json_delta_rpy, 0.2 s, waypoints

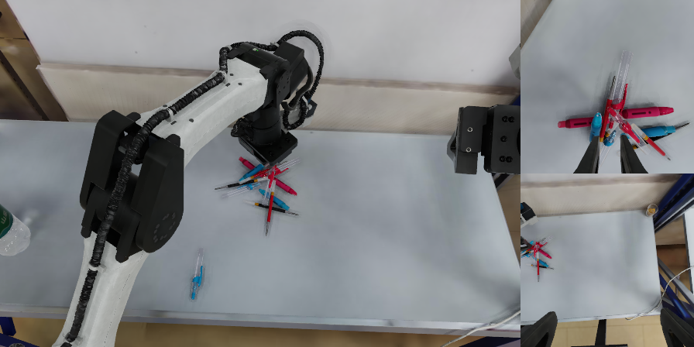R 274 -277 312, 50 0 -86, -2 -100 -1, 94. L 415 -6 57, 7 -7 -100, -70 -71 0, 19. Camera -13 -21 692, 53 4 -85, 7 -100 0

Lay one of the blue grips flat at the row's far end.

{"right": {"position": {"x": 0.0, "y": 0.0, "z": 0.1}}, "left": {"position": {"x": 11.0, "y": 7.4, "z": 1.0}, "rotation": {"roll": 3.1, "pitch": 2.1, "yaw": -8.8}, "grip": 0.20}}
